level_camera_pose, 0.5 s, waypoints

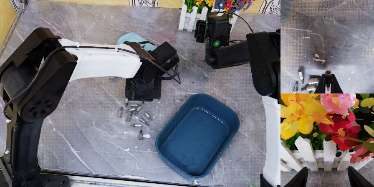R 253 651 692, 18 34 92, 98 -2 -19, 66. L 6 693 420, 1 97 24, 100 0 -5, 10. Camera 726, -1 85 53, 100 1 0
R563663423518534592598498481066 L501673355501597524600500495010

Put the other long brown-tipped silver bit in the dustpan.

R556648408518525595598503481067 L501662363509596526599494486000
